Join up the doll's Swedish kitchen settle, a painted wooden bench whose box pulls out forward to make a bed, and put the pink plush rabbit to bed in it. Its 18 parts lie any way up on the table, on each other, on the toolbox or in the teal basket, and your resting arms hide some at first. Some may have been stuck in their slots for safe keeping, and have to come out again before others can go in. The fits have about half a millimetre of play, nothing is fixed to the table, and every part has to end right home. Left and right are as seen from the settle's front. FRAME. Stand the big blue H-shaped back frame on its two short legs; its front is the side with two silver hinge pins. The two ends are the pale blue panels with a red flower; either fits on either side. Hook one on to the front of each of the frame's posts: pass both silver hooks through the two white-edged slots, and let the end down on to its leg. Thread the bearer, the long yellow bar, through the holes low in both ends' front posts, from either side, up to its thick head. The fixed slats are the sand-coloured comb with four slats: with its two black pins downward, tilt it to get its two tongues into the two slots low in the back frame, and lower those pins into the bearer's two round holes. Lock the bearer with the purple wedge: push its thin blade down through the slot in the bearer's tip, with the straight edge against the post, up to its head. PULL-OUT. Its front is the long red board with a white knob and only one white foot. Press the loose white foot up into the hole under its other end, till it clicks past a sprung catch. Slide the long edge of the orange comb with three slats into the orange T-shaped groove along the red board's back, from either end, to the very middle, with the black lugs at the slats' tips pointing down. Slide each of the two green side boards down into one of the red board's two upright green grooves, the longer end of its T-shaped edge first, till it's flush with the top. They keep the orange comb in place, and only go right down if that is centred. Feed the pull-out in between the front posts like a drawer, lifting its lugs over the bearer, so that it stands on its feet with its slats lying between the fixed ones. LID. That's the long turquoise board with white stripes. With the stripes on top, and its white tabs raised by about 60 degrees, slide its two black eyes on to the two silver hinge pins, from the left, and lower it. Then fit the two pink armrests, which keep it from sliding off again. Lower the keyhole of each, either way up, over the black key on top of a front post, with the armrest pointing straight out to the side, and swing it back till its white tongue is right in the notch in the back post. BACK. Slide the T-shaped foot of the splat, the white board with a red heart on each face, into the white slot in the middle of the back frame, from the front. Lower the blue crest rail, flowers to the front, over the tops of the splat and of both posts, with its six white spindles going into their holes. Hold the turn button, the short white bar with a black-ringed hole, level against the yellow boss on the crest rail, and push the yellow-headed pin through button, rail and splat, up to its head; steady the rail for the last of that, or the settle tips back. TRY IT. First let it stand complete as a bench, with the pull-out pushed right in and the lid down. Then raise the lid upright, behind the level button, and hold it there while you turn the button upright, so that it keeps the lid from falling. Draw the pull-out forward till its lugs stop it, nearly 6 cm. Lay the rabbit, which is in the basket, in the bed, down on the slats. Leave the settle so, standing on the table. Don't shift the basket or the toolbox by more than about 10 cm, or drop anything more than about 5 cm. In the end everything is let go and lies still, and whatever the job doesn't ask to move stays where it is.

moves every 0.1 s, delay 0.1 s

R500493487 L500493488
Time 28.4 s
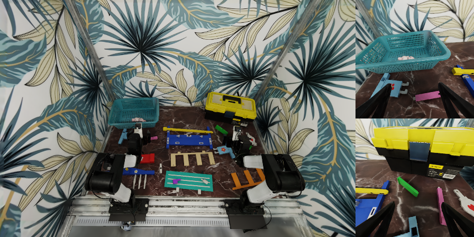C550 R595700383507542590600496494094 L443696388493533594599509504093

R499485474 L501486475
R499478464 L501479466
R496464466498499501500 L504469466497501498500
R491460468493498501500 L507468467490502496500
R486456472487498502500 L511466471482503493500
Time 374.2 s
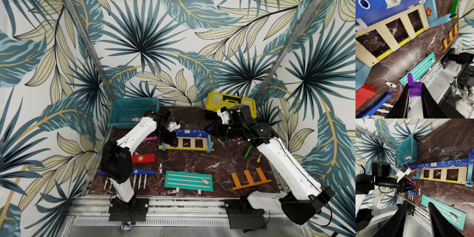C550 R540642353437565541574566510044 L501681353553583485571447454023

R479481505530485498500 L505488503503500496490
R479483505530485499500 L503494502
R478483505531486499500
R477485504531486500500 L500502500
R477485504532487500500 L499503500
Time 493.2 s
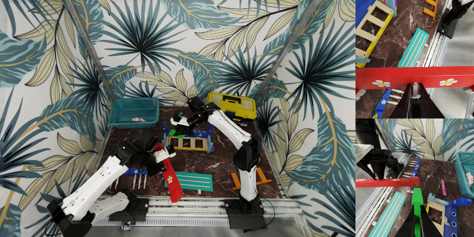C550 R500661359422556472471508595008 L487670316553585500537477410017

R490506492496495503494
R492504493496495503494
R492507494496495502494
R492508495496496502494
R493503496497496502494
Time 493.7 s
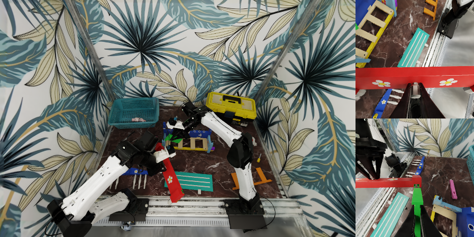C550 R496669357424554463467517593008 L487670316553585500537477410017

R494497496498497503494
R494496496499497503494
R495497496499497503494
R495497496499497503494
R495497497499497503494
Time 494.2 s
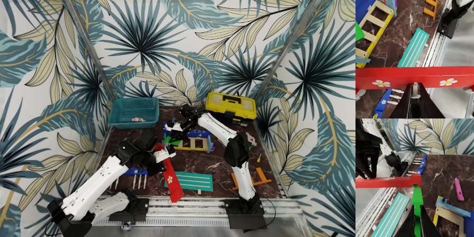C550 R494673357426553460466521592008 L487670316553585500537477410017

R496494497499497503494
R497491497500498504494
R498489497501498504494
R499489497501498504494
R499489497501498504494
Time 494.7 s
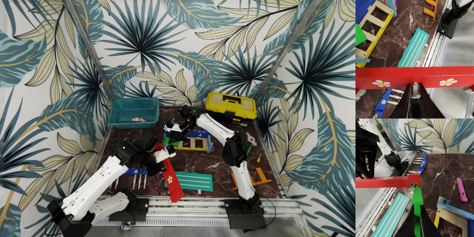C550 R493675357426553458465523591008 L487670316553585500537477410017

R499489497501498504494
R499490498501499503494
R499491498
R500492499
R500493499
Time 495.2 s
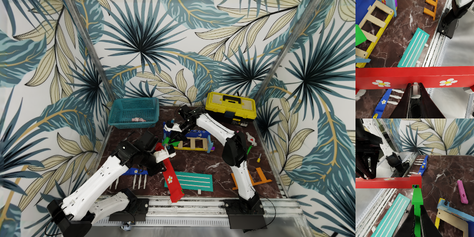C550 R493674356426551457463522590008 L487670316553585500537477410017

R500493500
R501494500
R501494500
R501496500
R501496499
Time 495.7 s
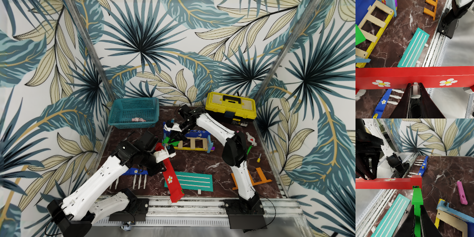C550 R493673356425551457463522590008 L487670316553585500537477410017

R501496500
R501497500
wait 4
R500503499
R499504497500501499494
R499504497
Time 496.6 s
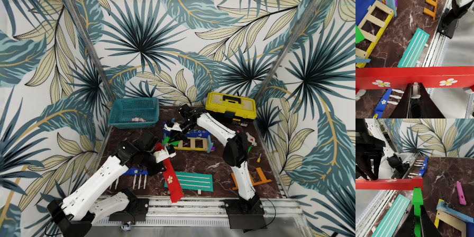C550 R493672356425551458463520591008 L487670316553585500537477410017

R499504498
R499505500
R500506500
R500507500
R500507500
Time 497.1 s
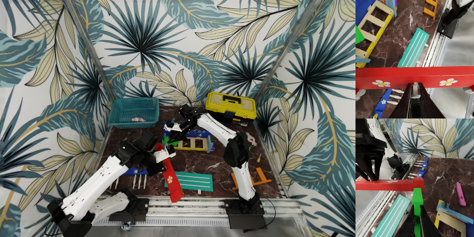C550 R492672355425551458463520591008 L487670316553585500537477410017

R500506500
R500503500
R500502500
hold
hold
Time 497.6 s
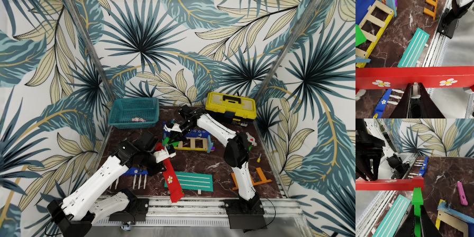C550 R492673355425551458463521591008 L487670316553585500537477410017

hold
hold
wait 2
R501501500
R501501500500500499494
hold
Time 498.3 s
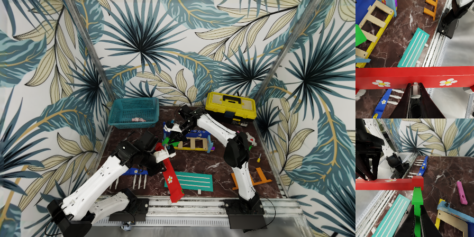C550 R492673355425551458464521591008 L487670316553585500537477410017

hold
hold
hold
hold
hold
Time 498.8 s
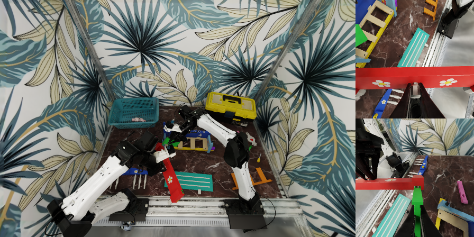C550 R493673355425552458464521591008 L487670316553585500537477410017

hold
hold
R499499502
R499499501
hold
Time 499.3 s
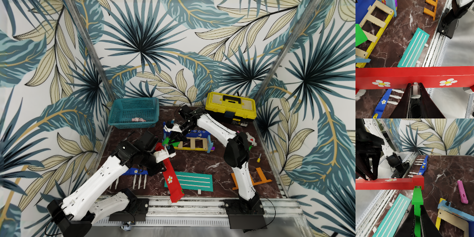C550 R493673355425552458464521591008 L487670316553585500537477410017

R499502501
R499502501
R500502501
R500503501
R500503500
R500503500
R500503500
R500503500
R500503500
R500503500
R500503500
R500503500
R500503500
R500503500
R500503500
R500503500
R500503500
R500504500
R500503500
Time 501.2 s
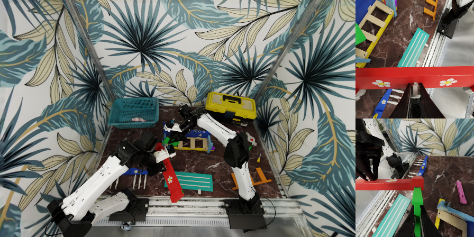C550 R493673355425552459464521591008 L487670316553585500537477410017

R499502500
hold
hold
hold
hold
hold
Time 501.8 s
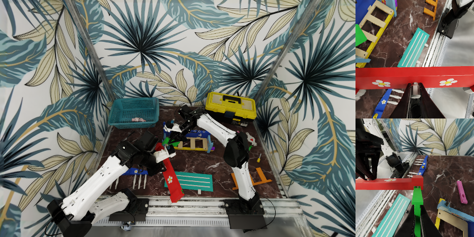C550 R493673355425552459464521591008 L487670316553585500537477410017

hold
R498501499
R497502498
R497503498
R497504497
R498503497
R498503498
R497503497
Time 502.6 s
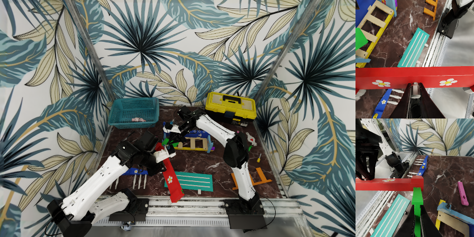C550 R491675355425552458463520591008 L487670316553585500537477410017

R496504497
R496504496
R498502497 L502499502
L503498503
L503498504
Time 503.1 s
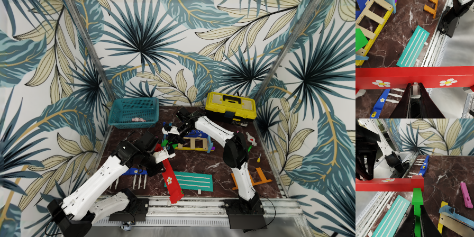C550 R490677353425551457463521590008 L486671315551586499538476411017

L503498504
L503498503
R502499500 L504498503
R502499500 L503498503
R502497500
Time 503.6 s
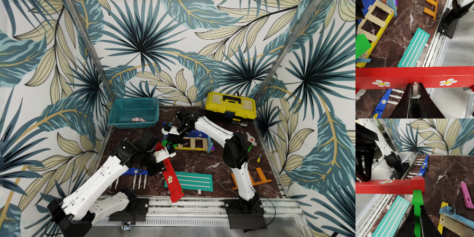C550 R489677354425551458463521590008 L487670316553585501537478410017

R503496500 L498501497
R502496500 L498501497
R502497500 L498501497
R501497499 L498501497
R501497499 L498501497
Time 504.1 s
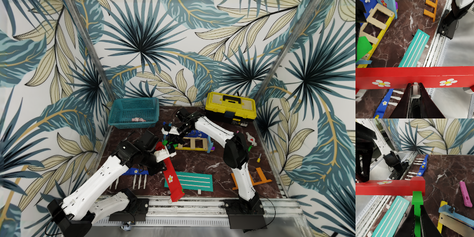C550 R490677354426552459464521591008 L488670317554584501536478409017

R501497500 L498501497
R501497499 L497501497
R501497500 L497502497
R500497500 L497502498
R500498500 L497502498
R500497500 L497502498
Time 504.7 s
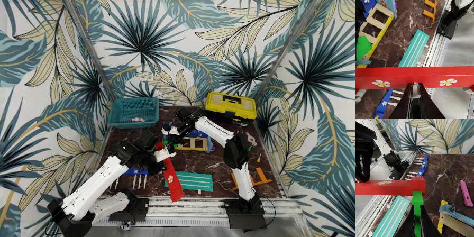C550 R490677353426553458464521591008 L488670317554584501536478409017

R500497500 L498502498
R499498500 L498501498
R499498500 L498501499
R499498500
R499498501
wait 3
R497501499
R495503498
R494506498
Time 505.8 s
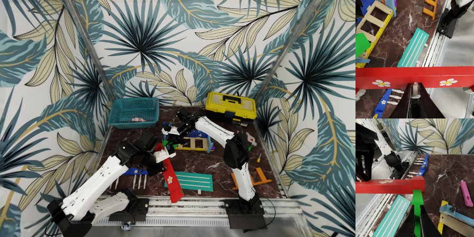C550 R490677353426552458464521591008 L487670316553585500537477410017

R493508496
R495508495
R495509495 L502499501
R494509496 L503499502
R493511495500501500494 L503499502
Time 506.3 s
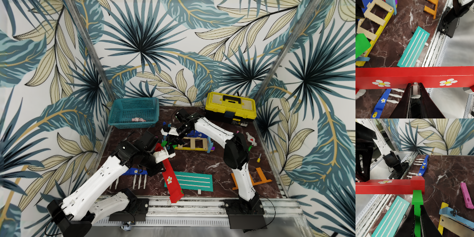C550 R489678353425552459464520591008 L486671316552586500538477410017

R493512494 L503499502
R494510495 L503499502
R494510496 L503499502
R493511495 L502499502
R493512494 L502499501
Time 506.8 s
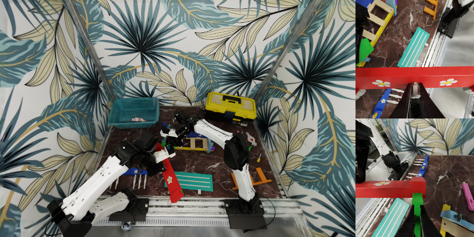C550 R487680352424551459464521591008 L487671316552585500538477410017

R493513493
R494510495
R496509496
R497507497
R497507497
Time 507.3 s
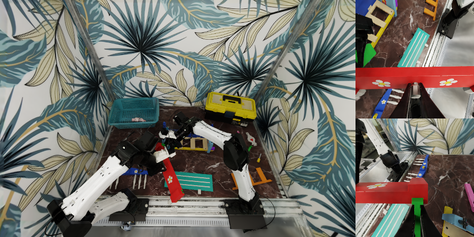C550 R486682351424551459464521591008 L487670316553585500537477410017

R497506497
R498506497
R498506497
R499505497
R500503499
hold
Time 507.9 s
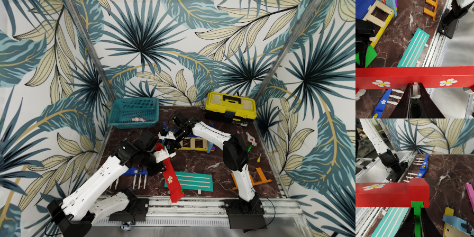C550 R485683350425552459464520591008 L487670316553585500537477410017

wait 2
R500502499
R499504499
R499503499
R499503499
R499503499
R500503499
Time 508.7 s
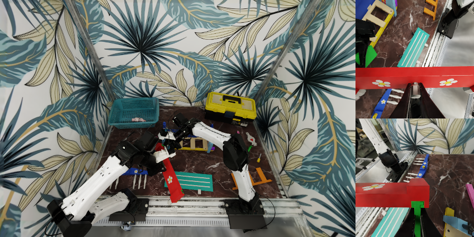C550 R484683350425551459465520591008 L487670316553585500537477410017

R500503499
R500503499
R500502500
R500502500
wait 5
R499501500500500500518
R499501500500500500518
R500501500500500500514
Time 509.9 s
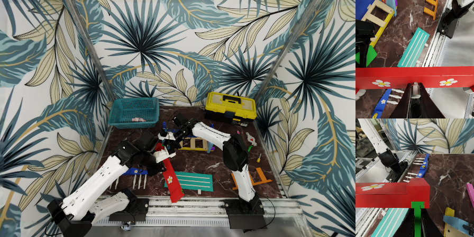C550 R484684349425552459465520591017 L487670316553585501537477410017

L498501498
R501499502 L497502496498499502490
R501498502 L497502496498499502490
R501498502 L497502496498499502490
R500498501 L497502496497499501490
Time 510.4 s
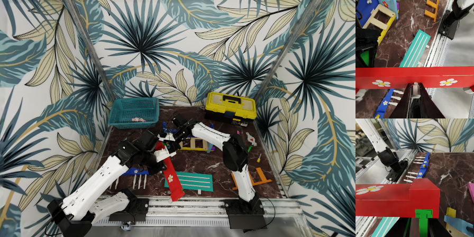C550 R484684349426553459465521591024 L488670317553585502537479410017

R500498500 L498501496
R499498500 L499501497
R499498500
hold
hold
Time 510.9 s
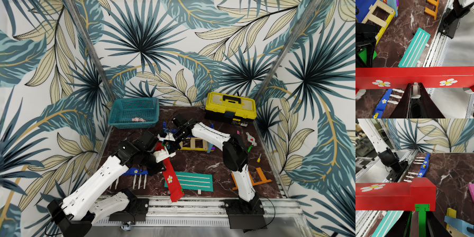C550 R484684349426553459464521591024 L487671316552585501538478410017

hold
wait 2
R508495506
R516490511
R522485514
R524482515
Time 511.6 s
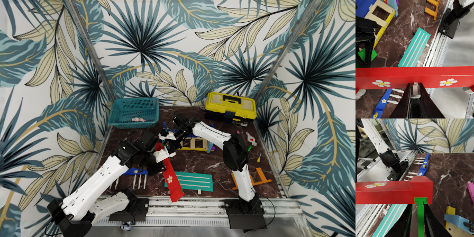C550 R486683350425552459465522591024 L487671316552585501538478410017

R528480513503502500529
R532478511505505498529
R536474511507508497515
R541470512509510497500 L507502506505498503490
R543472514510512496500 L514504512509496505490
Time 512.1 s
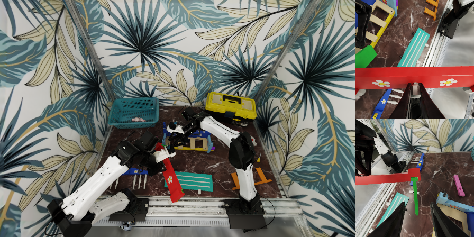C550 R497676357422553466472520594052 L487670316552585500538477410017

R544480515510513494500 L520507520513493507490
R544488514508514492500 L520509529515488508490
R545492513507514491500 L520510535517485507490
R546493513506515490500 L519509536519484506490
R548495511506516490500 L520508537520483504490
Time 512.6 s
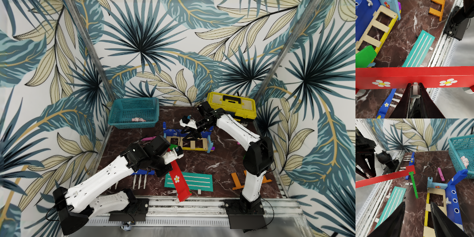C550 R514667362421558484489512599052 L495673318547588511542489410017

R549498509505516489500 L520506538521483503490
R549500508504516489500 L521504538521482501490
R548503508504516489500 L521503538522482499490
R549506505502517488500 L521501538522482497490
R548508503502516488500 L520500538522482496490
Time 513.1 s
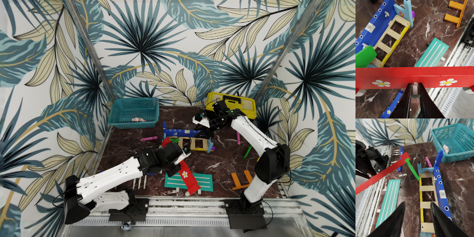C550 R532666365425566501510509599052 L504678325541586531552506415017

R548508502502516488500 L521498538522482494490
R549510501501517488500 L522496538522481493490
R547511499500516488500 L521495536522482492490
R547512498500517488500 L521493536522482490490
R548513496499517488500 L520493536522481489490
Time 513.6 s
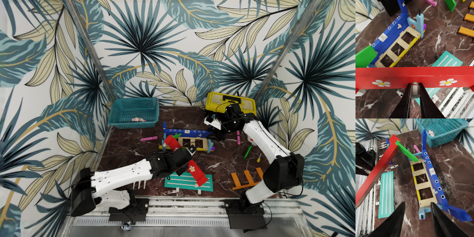C550 R549669365434574516530507595052 L512682332539577550564516425017

R546513494499516489500 L519491535521482488490
R546513493499516489500 L519490534521482487490
R546515490498516488500 L519488533521481486490
R544515490498516488500 L518487532520482486490
R544516487498516488500 L512486526517485488490
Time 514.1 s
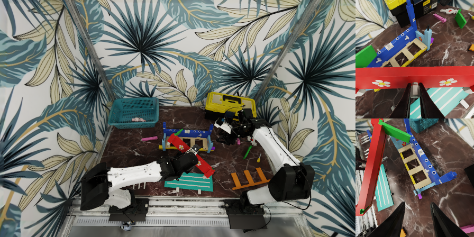C550 R566673362446580526549506587052 L520685340539565566575520436017

R545517485497516488500 L504484520513488491490
R543516485497516489500 L499483515511490493490
R543516484497516488500 L498485513509491495490
R542518481496516488500 L496488511509492497490
R540517480495515489500 L496489510508492498490
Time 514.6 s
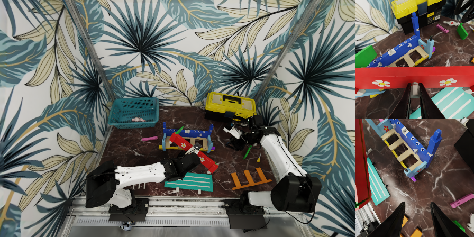C550 R580679357460586531566504575052 L524684343540557572579518442017

R540518479495516489500 L495491509507493499490
R539520476494516489500 L495494508505494499490
R536520475494515489500 L496496506504495500490
R535521474493515489500 L497499504502497501490
R535522473492516489500 L497501502
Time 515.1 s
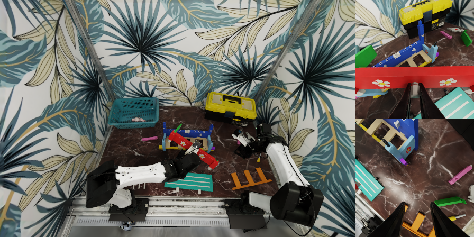C550 R593685348474591532580502560052 L523681345537552577583519448017

R533522473492515490500
R532522471491515490500
R532523469490515490500
R529522469490514490500
R527523467489514491500
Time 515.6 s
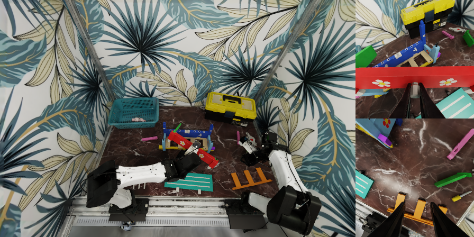C550 R603694338486596526590501544052 L523681346536551578584520449017

R524523466488513491500
R523522467488512492500
R517515476491508493500
R515512479493507494500
R512511480493506494500
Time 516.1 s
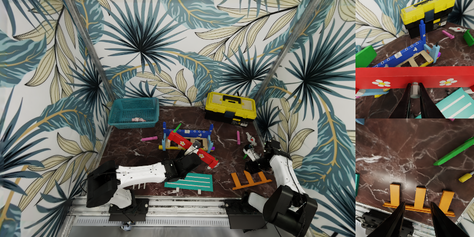C550 R609701329494599516595501530052 L523681346536552578584520449017

R511512479492506494500
R510510481493505495500
R510508483494504495500
R509507484494504495500
R508507485494503495500
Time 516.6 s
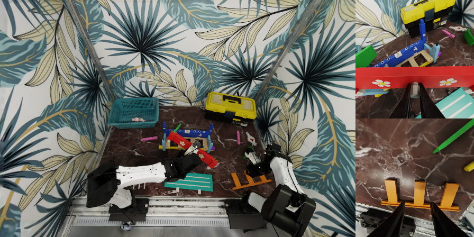C550 R611705324496599510597502523052 L522681346535552578583520449017

R508507485494503496500
R508507485495504496500
R507506487495503496500
R505504489496501496500
R505502492497501496500
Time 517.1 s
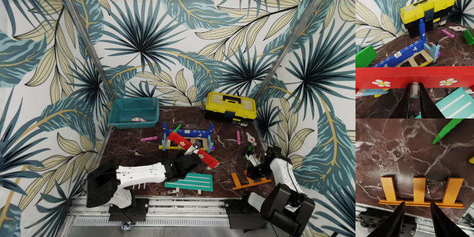C550 R612707321497600507598502520052 L523682345536552578583520448017

R505502492497500496500
R505502492497500496500
R505502492497500496500
R504501494497500497500
R503501496
R501500497
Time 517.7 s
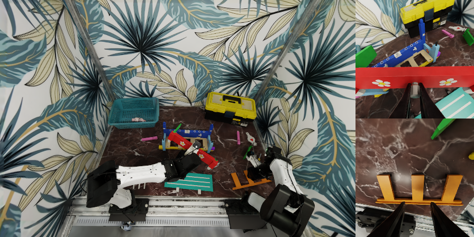C550 R613707320500600505598499519052 L523682345536552577583520448017

R500500498
hold
hold
hold
hold
